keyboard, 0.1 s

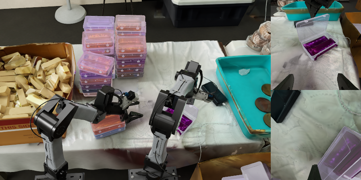R 262 1007 778, 25 93 29, -26 35 -90, 0. L 21 1008 715, 92 34 20, 21 1 -98, 71. Camera 1138, 0 77 64, 100 -1 0

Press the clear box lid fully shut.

R> a9 f2 s9 i1 q2 l1 L> x1
